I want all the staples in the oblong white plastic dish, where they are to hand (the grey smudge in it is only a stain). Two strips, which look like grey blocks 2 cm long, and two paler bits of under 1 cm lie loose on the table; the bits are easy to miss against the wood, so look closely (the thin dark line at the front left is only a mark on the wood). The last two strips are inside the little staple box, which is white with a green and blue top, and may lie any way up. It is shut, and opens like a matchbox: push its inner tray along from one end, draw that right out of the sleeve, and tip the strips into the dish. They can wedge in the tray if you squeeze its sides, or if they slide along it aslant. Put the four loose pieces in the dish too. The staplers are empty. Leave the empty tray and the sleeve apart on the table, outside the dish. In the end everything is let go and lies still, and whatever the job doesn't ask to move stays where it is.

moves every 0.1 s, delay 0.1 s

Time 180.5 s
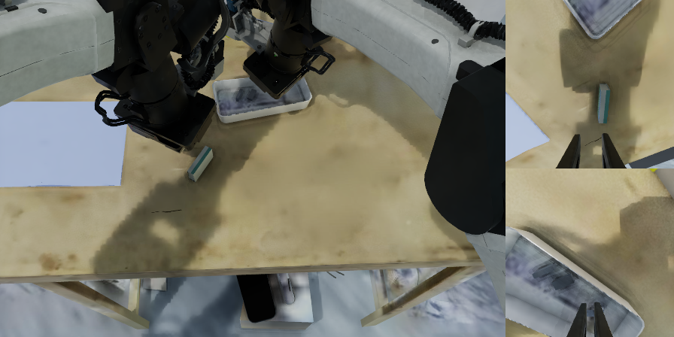C563 R508633354487597522569493572009 L477621321506599510589499454027

R500500500500500500510 L500501500499500500515
hold
R500493501502500500500
R500485501503500501500
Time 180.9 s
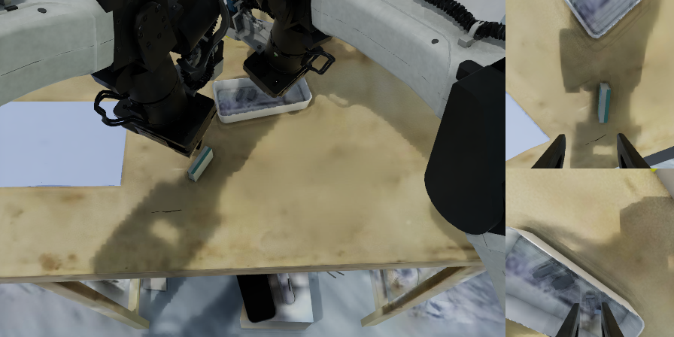C563 R508633354487597522569493572020 L477621321506599510589499454048

R500470501506500503500
R501455501509501505500
R515445485511504507500
R527435472514507510500
R539437461516510512500 L502500501
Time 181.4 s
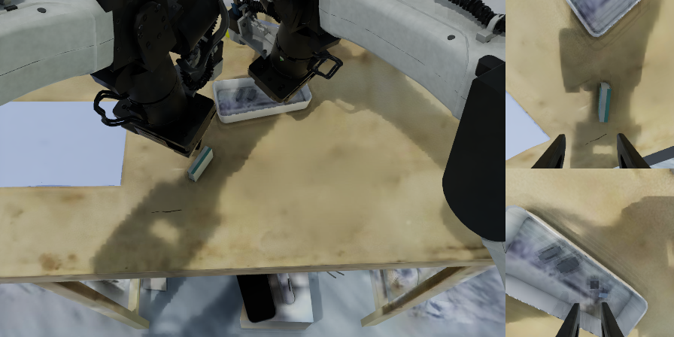C563 R512630348488597520570494571020 L477621320506599509589499454048

R541443462519513514500
R545455461519515515500 L509503505500501500500
R549464461518517514500 L517505508501502500500
R548467462517517514500 L520508510500503500500
